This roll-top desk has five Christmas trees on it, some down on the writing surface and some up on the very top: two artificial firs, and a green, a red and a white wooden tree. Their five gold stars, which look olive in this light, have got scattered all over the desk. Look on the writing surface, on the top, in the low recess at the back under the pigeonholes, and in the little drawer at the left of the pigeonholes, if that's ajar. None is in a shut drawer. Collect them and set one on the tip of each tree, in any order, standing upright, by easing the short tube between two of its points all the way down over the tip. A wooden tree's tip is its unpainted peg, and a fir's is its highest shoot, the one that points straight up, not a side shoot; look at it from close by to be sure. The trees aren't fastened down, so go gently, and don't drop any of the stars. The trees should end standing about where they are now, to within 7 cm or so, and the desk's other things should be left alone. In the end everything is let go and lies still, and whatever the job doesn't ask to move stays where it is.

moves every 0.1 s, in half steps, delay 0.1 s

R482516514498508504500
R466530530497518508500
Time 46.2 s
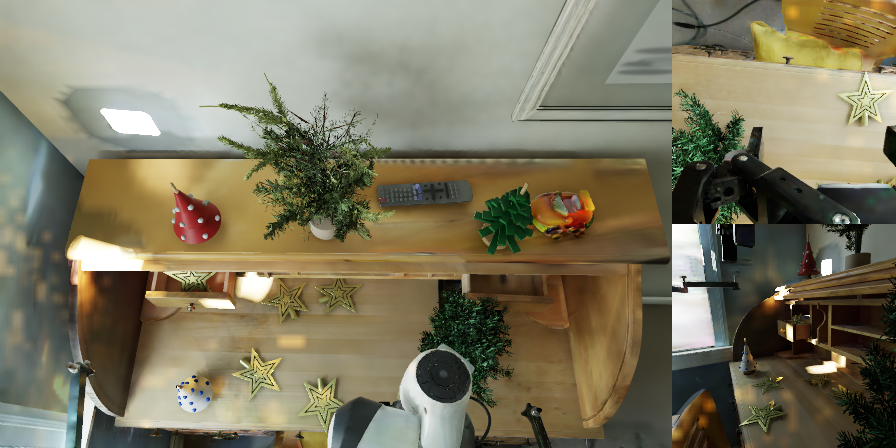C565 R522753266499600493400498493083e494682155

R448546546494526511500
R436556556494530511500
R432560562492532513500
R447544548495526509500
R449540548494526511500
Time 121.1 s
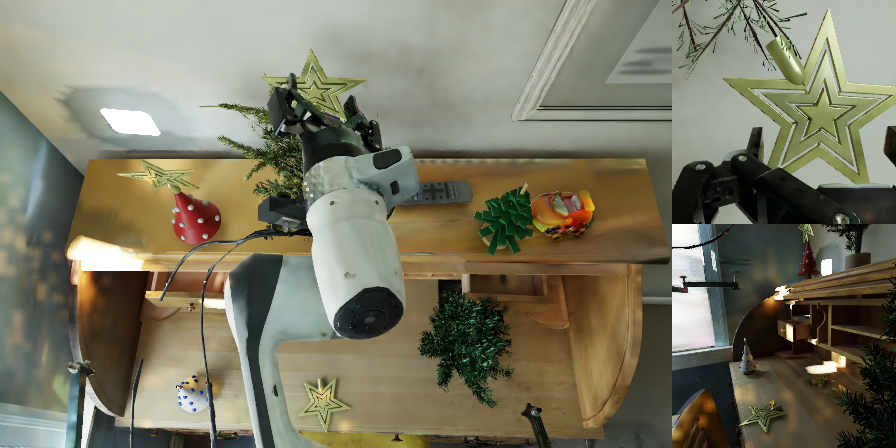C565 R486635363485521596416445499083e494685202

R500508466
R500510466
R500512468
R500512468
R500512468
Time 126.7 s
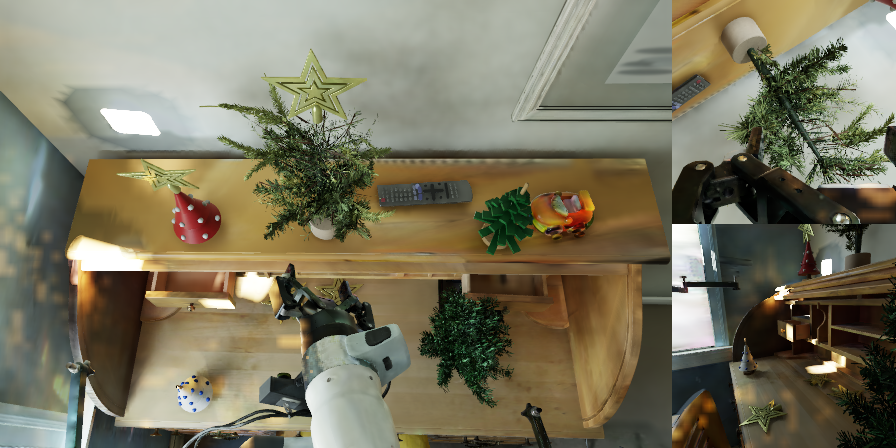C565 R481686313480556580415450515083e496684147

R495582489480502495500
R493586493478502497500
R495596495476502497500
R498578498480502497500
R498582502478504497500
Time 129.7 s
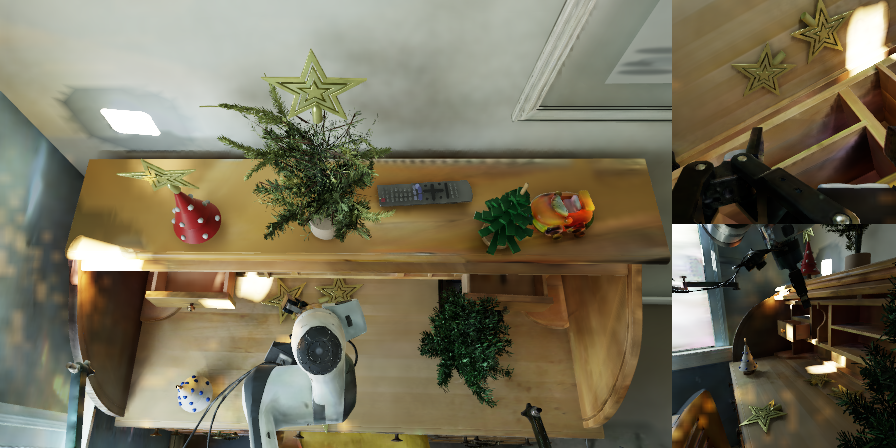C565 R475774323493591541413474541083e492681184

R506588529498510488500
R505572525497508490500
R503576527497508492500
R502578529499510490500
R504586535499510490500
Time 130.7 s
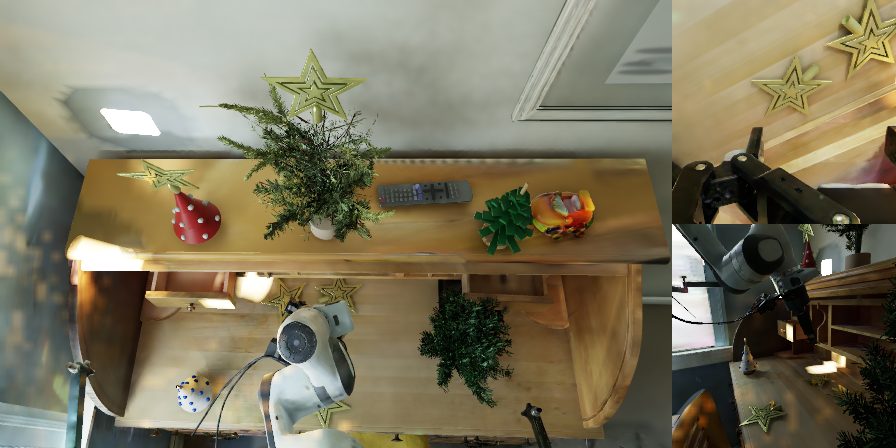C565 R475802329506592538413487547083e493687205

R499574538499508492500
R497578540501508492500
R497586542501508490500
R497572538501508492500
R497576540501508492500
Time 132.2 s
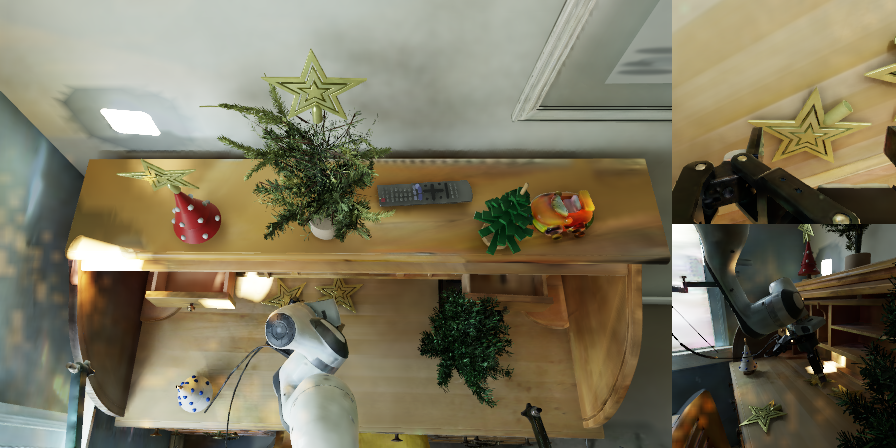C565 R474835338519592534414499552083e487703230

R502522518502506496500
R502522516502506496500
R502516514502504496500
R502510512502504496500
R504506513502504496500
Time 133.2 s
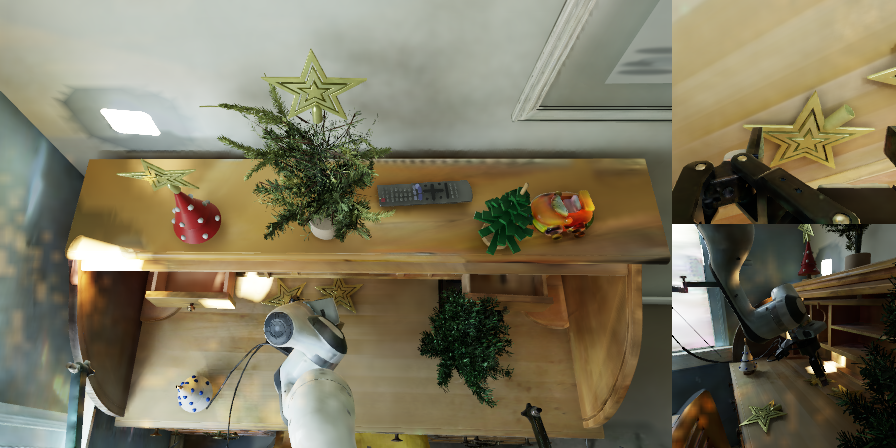C565 R474838340521592534415500553083e486706233

hold
hold
hold
hold
hold
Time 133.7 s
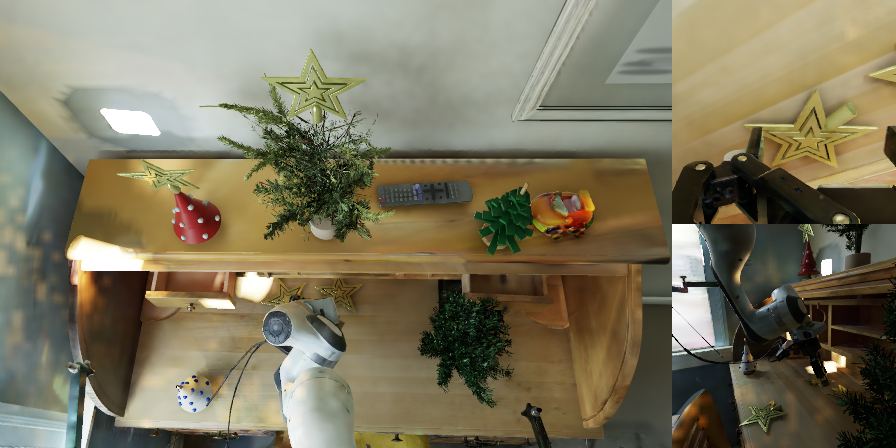C565 R475838341522591534416500554083e485707233

hold
R502510500500500500460
R503524504500500500460
R505540509500500500460
R504548513502500502464
R502546516502500502474
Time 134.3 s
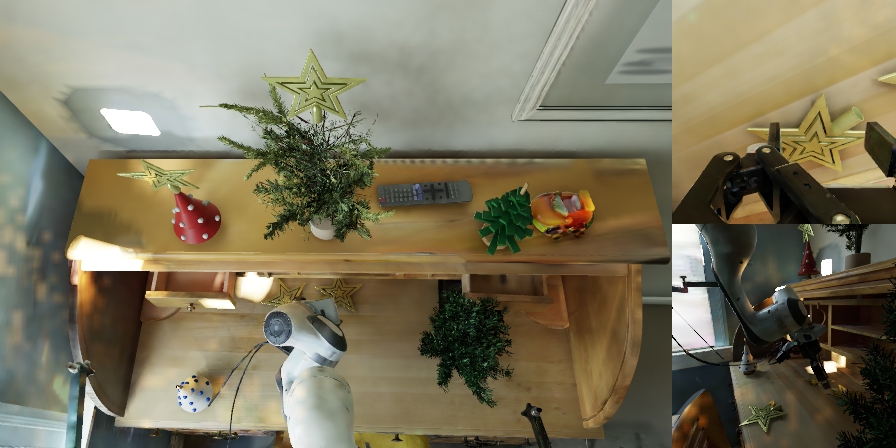C565 R476842340523591533416502554051e485708235

R498542518501500504484
R496534516501498504493
R494528515
R496524514
R496518512
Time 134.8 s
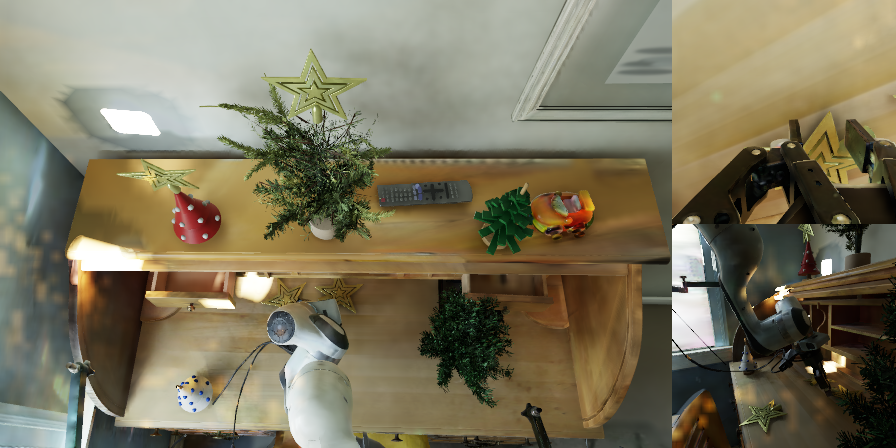C565 R477848342524592532416502555034e484713238

R495516509
R495518507
R493516507
R493516507
R493512507
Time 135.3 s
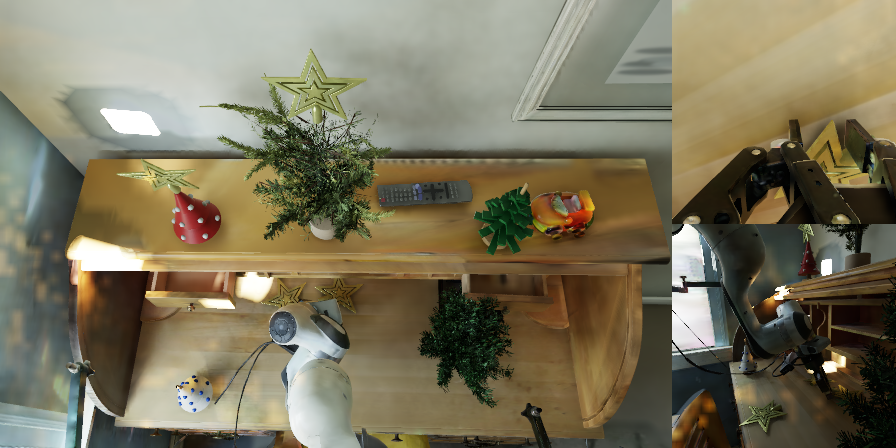C565 R477851342523592532416502554034e484715239

R493508505
R495504505
R495504505
R495504505
R493504505
R496502503
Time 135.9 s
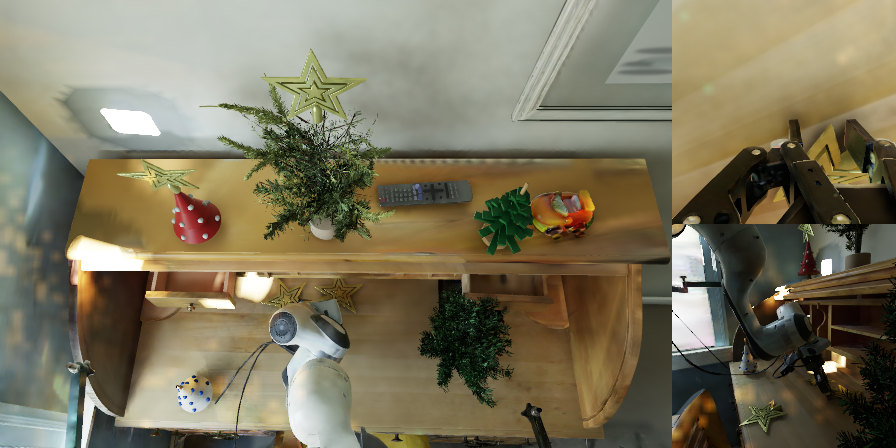C565 R477851343523592533416501554034e484716240

R498502502
hold
hold
R500494498
R500488498
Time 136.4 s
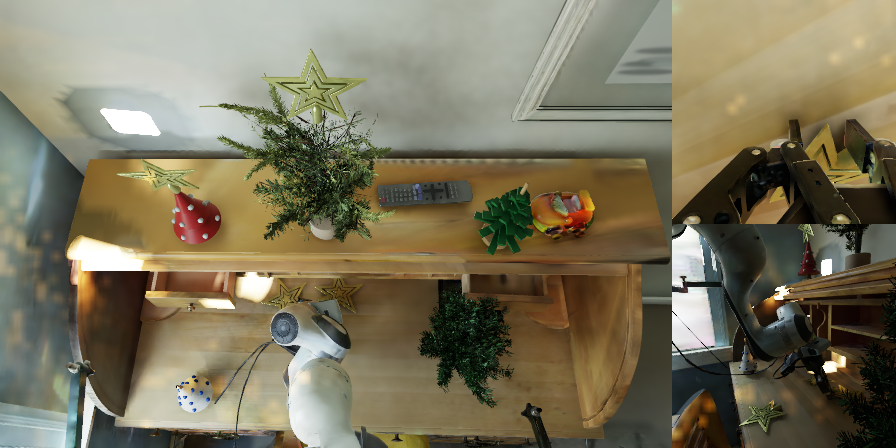C565 R476851343522592534416500554034e484716240

R500488498
R500490498
R500492498
R500492498
R500492498500500500466
R500492498500500500466
R500482498500500500469
R499472496500500500479
R498468488500500500484
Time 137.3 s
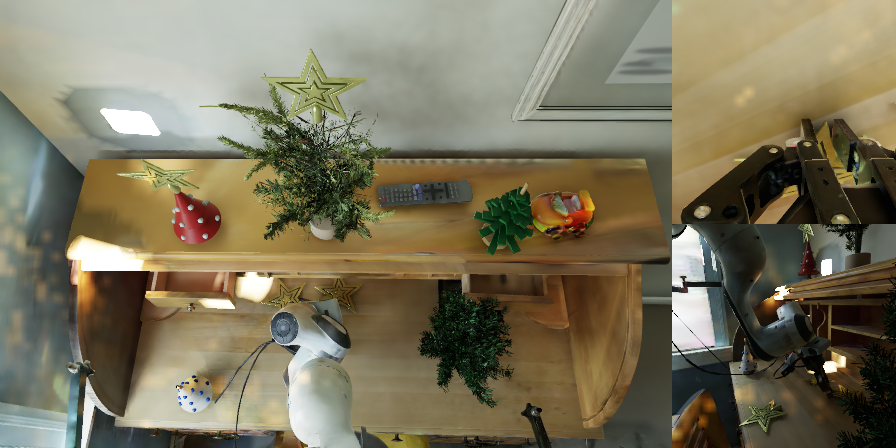C565 R476851344522591534416500554016e484715240

R497464479500500500484
R496464465498500500484
R494464453
R494466437
R493468427
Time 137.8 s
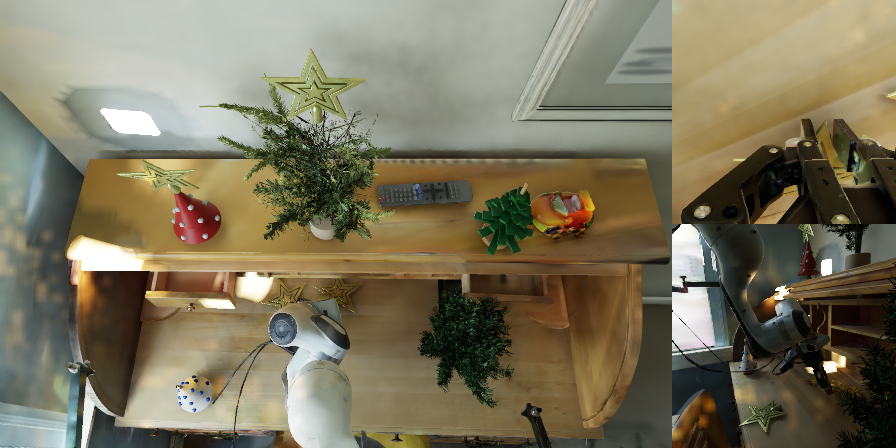C565 R475847342521591535415499553016e483712237

R493474414498504498490
R494478406498508500490
R493484398500518500490
R491486396500528500490
R492488394500538500490
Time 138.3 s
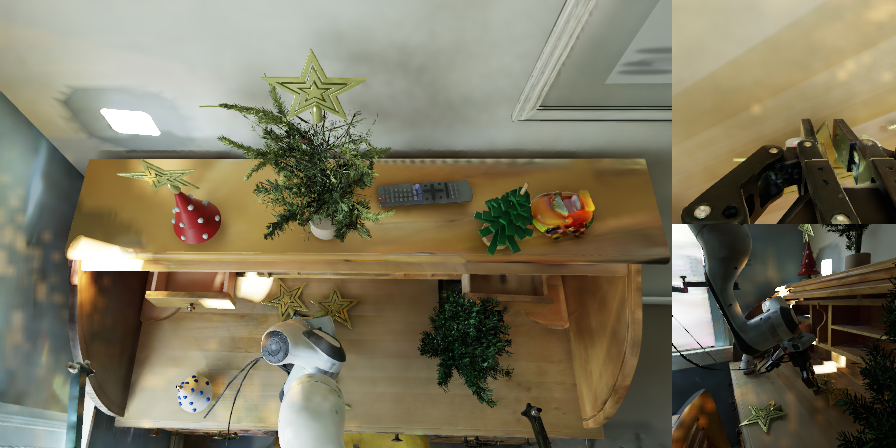C565 R473847329524591533419499559016e480707232

R493488400498542500490
R500486419498536498490
R505486430498532498490
R508488437498530498490
R508490440498528498490
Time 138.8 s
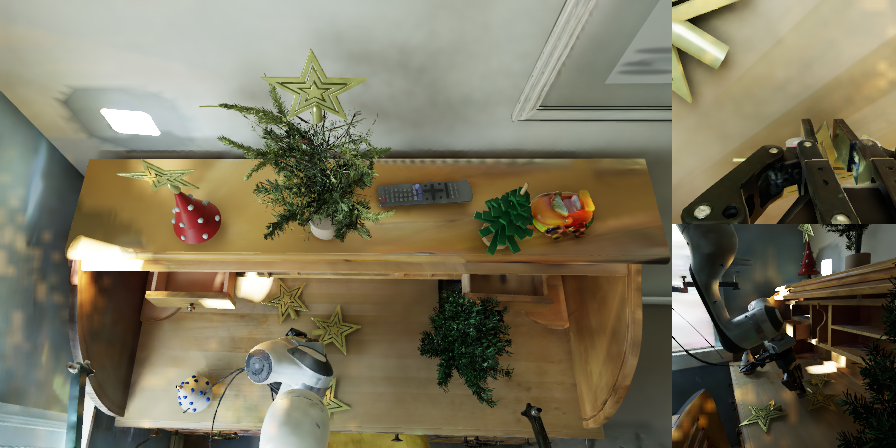C565 R470848317529591528433498574016e476703227

R507490446496524498490
R506494454496518498490
R507496463496516498490
R506500467498514498490
R508498471498510498490
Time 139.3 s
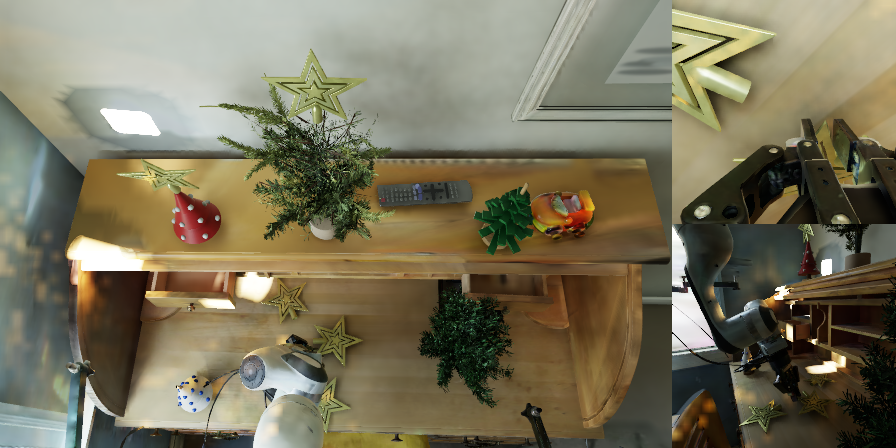C565 R470849312532591525441499580016e475702226

R507502475496508498490
R507506479496506498490
R506504483
R506504485
R506502485
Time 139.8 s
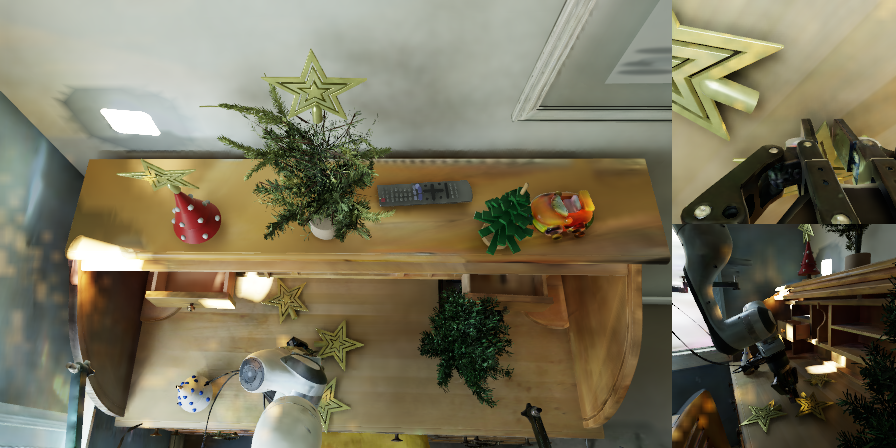C565 R470850311532591525442499582016e474703226

R506500487
R506498487
R506498487
R504498486
R503498490
R501496492
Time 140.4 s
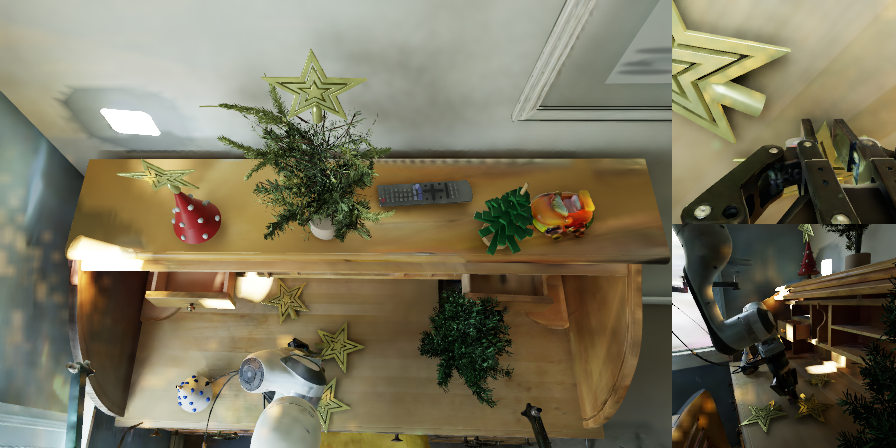C565 R470851310534591523444500583016e474703226

R502496496
R502494498
R502494500
R500494500
R500494500
R500496498
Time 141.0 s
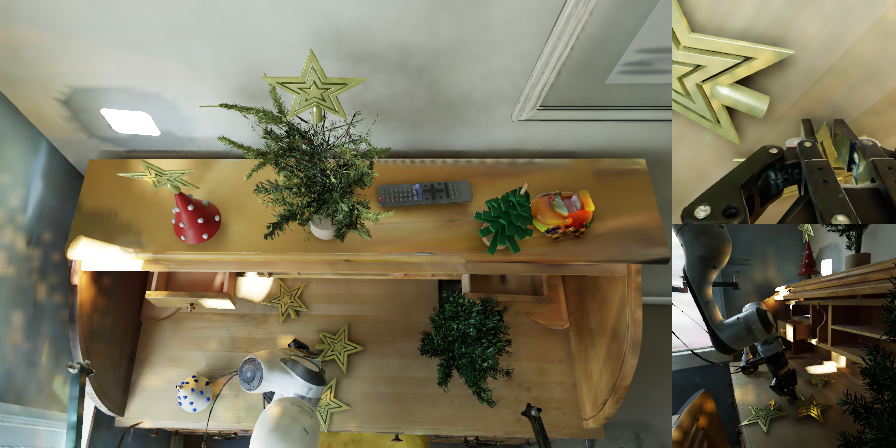C565 R471850309534591523444500583016e473702226

hold
hold
hold
hold
hold
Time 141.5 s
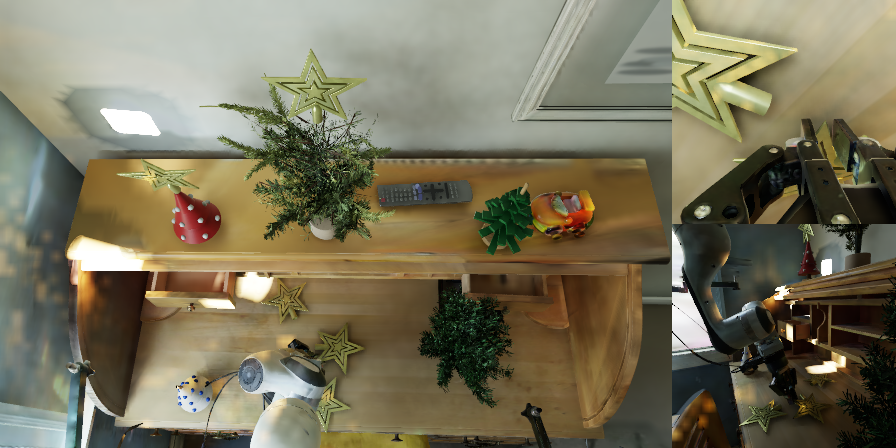C565 R471850309534591523444500583016e474702225

R500502502500500500520
R500502502500500500520
R500502502500500500520
R500502502500500500511
hold
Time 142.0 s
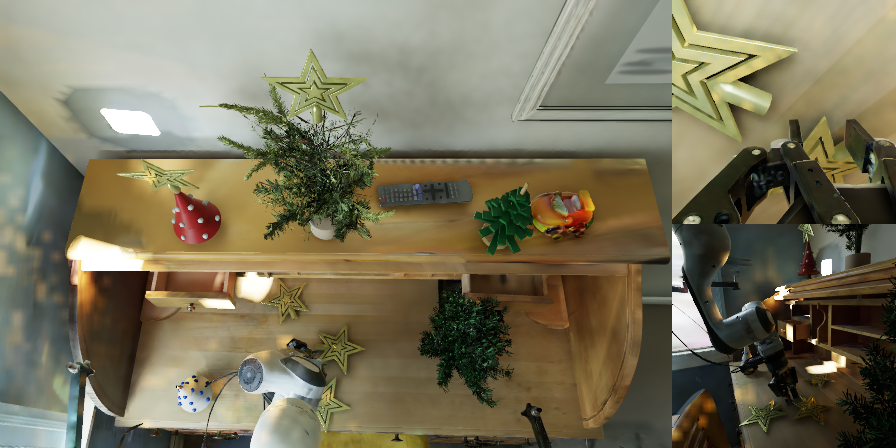C565 R471850309534591523444500583036e474702225

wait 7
R500488502
R502476502500500502500
R507466509499506508500
R514458516496512512500
R525466521493522521540
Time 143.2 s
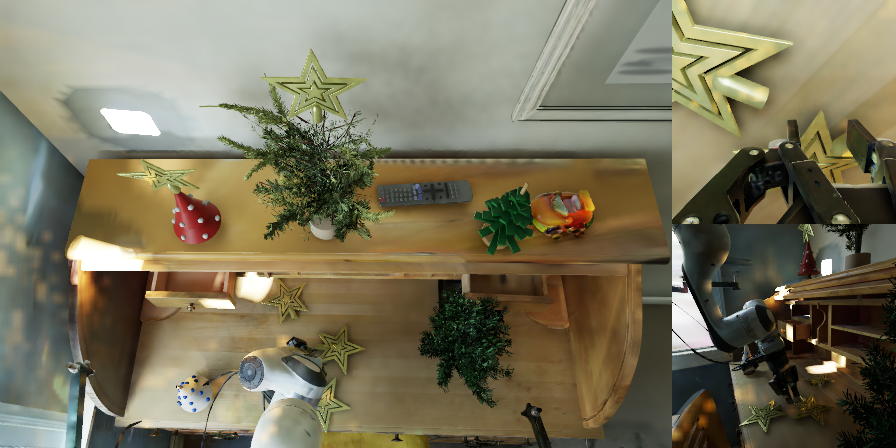C565 R471847310532592521446500584036e476701225

R533474528492528527540
R535482529492532531540
R533488528492532531535
R520492521493524525525
R514490516493524523516
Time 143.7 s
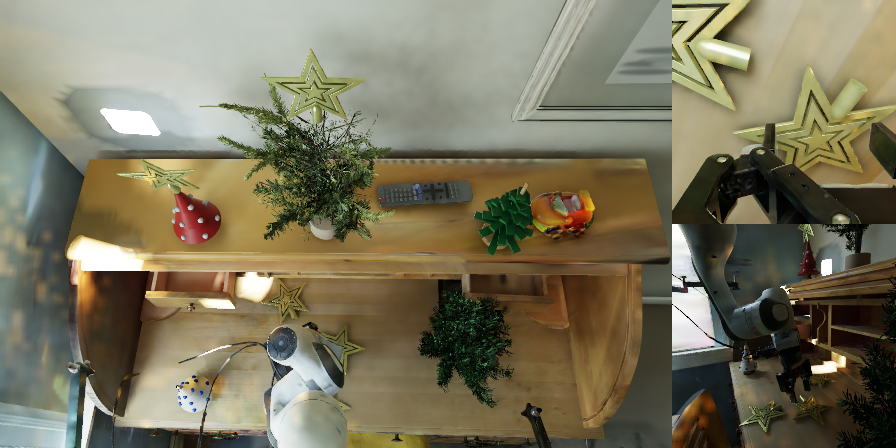C565 R478844315518598511463496593075e484700226

R506490513493526523507
R504492513495524522500
R506490513495528526500
R507490511492532529500
R507492511490538531500
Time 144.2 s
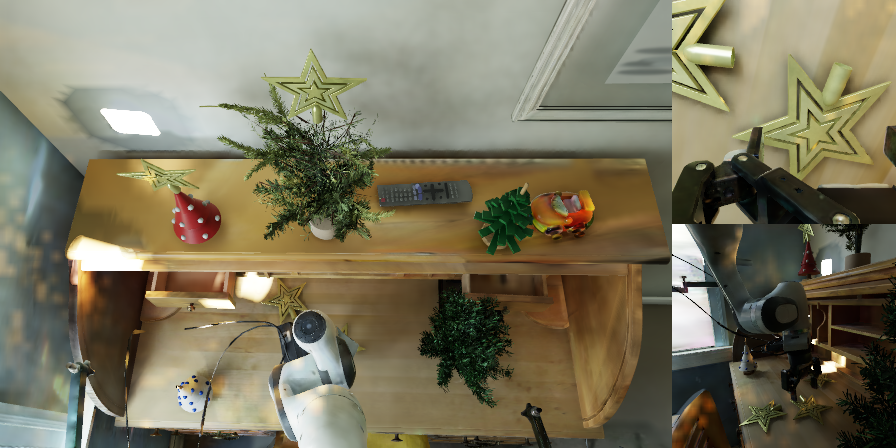C565 R479843316503600505480496598083e491700227

R506492513490540533500
R504498515492536529500
R500502516493530525500
R498508514494520515500
R496508512497512510500
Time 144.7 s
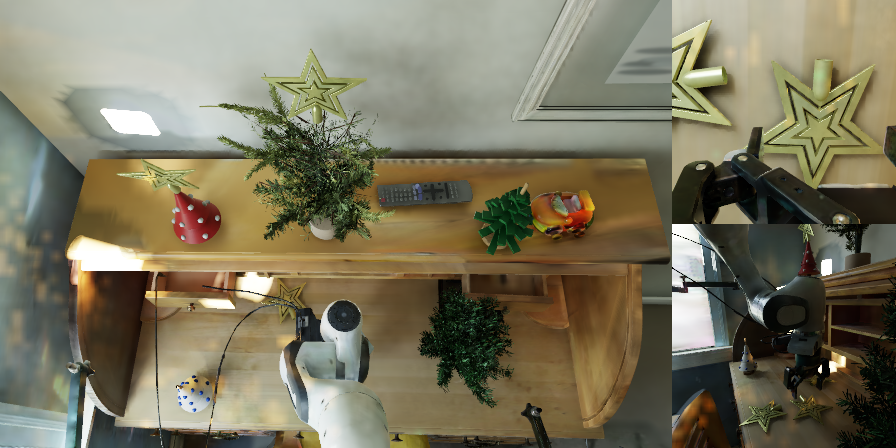C565 R480841317486599501501499600083e497700227

R496508512497506506500
R497508510
R499506510
R501506510
R503506508
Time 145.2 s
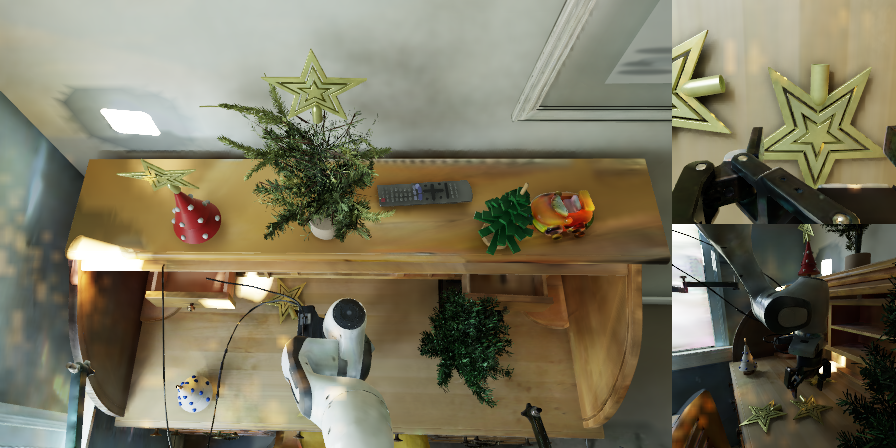C565 R479842317484599501503500600083e498701228

R503504506
R501502504
hold
hold
hold
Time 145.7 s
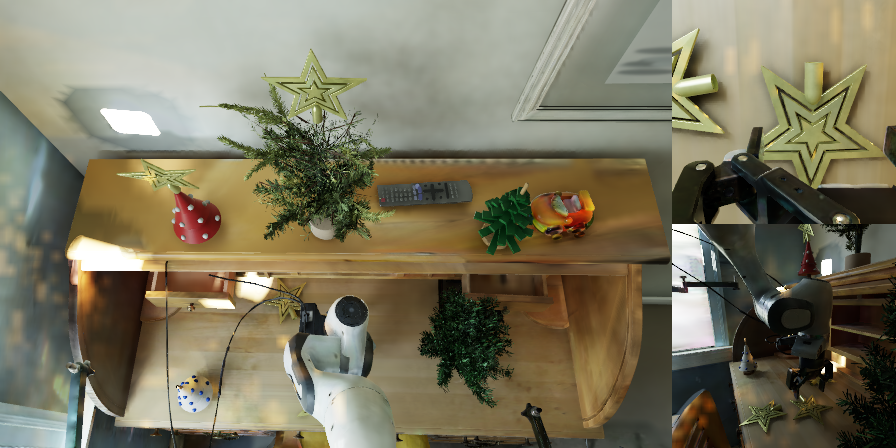C565 R480842318484599500504500600083e499702229

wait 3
R499518496
R495534495
R495534495
R494540499
R495540505
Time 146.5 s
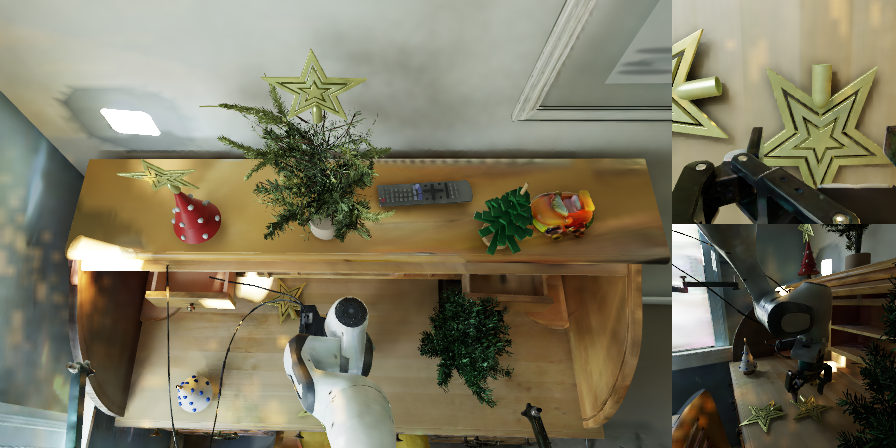C565 R479846317483599499504502600083e499703231

R495538507
R495534509
R495530509
R496526512
R496520512504500497500
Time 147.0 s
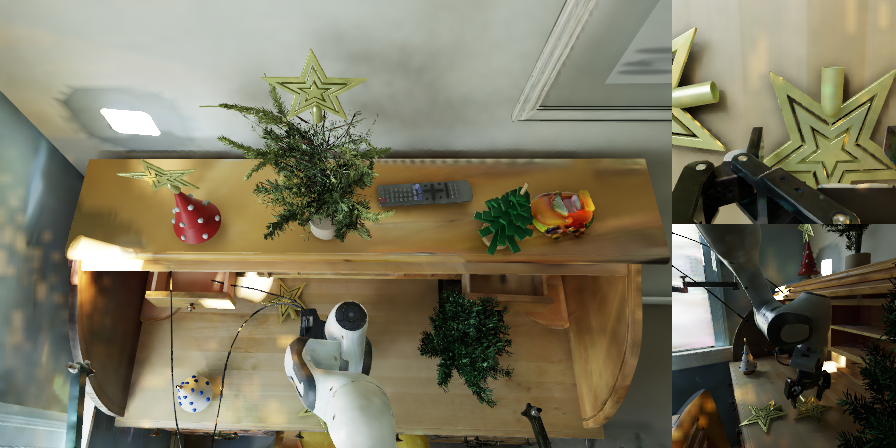C565 R479851316483599498504502600083e499706233

R498518512504500497500
R499518510504500497500
R501518510504500497500
R503518510504500497500
R503514510504500497500
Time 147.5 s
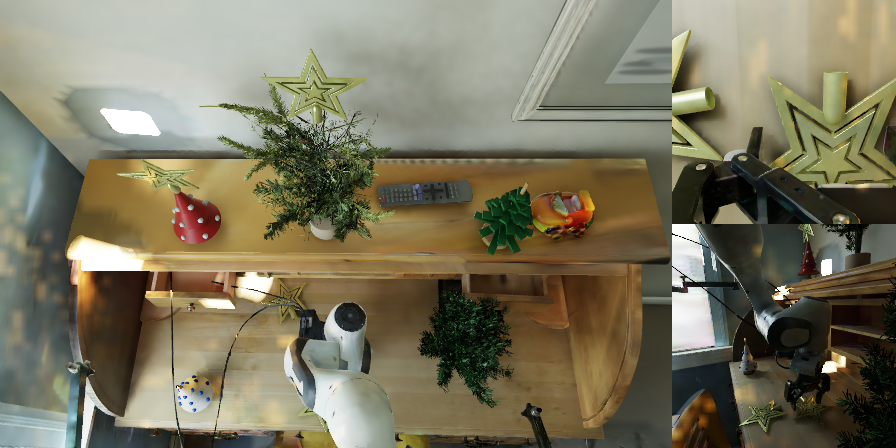C565 R478854316483598498504502600083e499708234

R505510511506500497500
R505508511506500497500
R505506509504500497500
R503506504
R502504502
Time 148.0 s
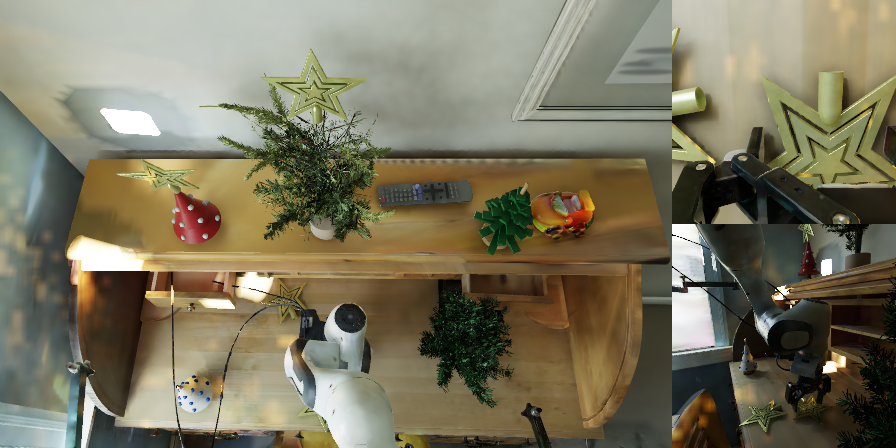C565 R478855317483599500504501600083e499708235

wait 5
R500492500
R500484500
R500486500
R500486500
R500488500
R500488500
R500488500500500500460
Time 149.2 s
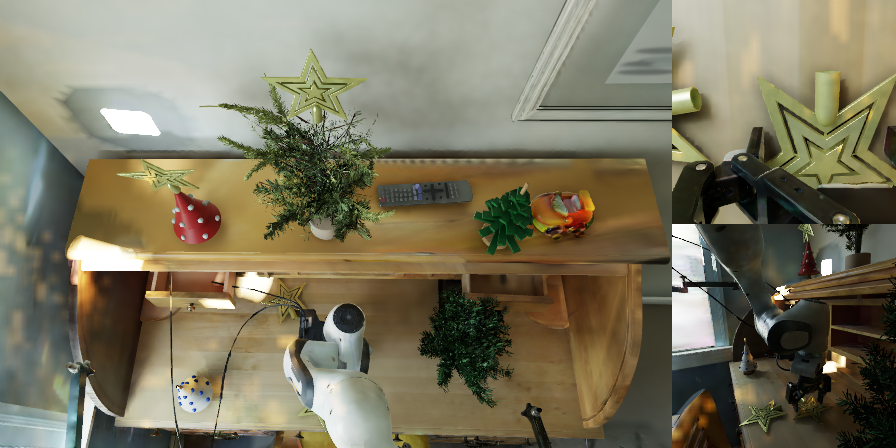C565 R478855318484599501504500600083e498708235

R500490500500500500460
R500476498500500498460
R503468494498500498460
R513438492499498492460
R524408489500496484460
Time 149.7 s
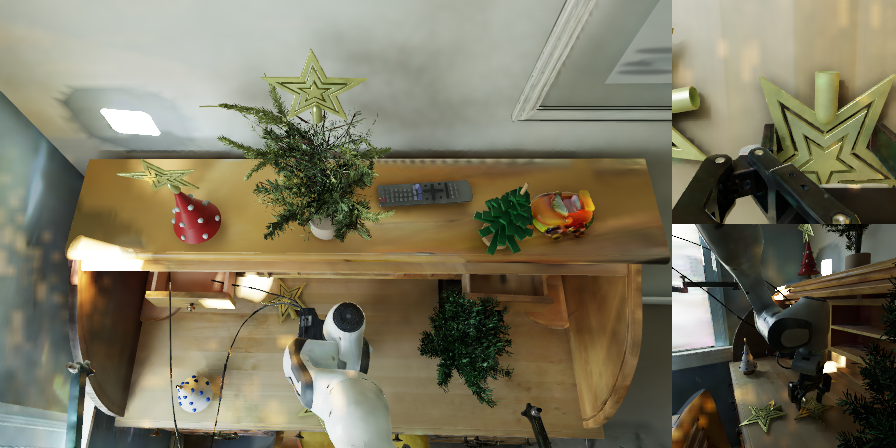C565 R479852319485599502504499600068e497706233

R539376483500494472460
R550354474501492462490
R555342465502490454490
R558338457502490452490
R559340453502490450490
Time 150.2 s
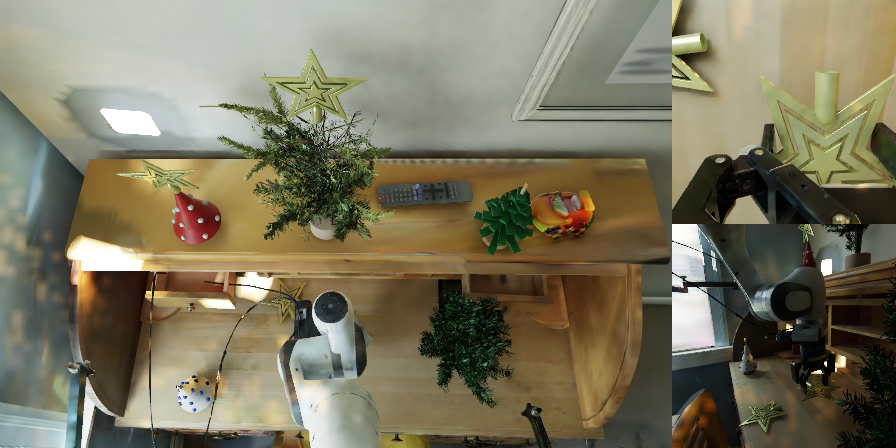C565 R487830320508600504498496600068e493697222

R559342453504490450490
R557344453505490448490
R552344454507490448490
R548344454506490450490
R546344456508490451490
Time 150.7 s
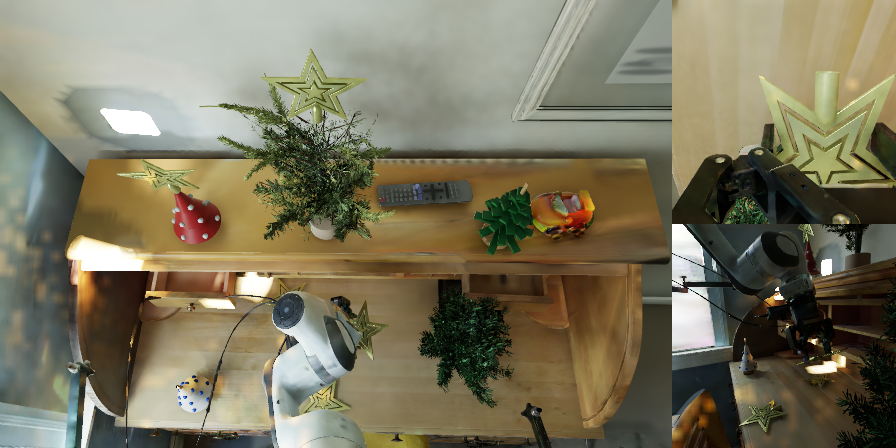C565 R497802317540591510489494599068e490687206

R548348460508490451490
R549350462509490449490
R551358468509490449490
R552362474509490449490
R555370483509488449490
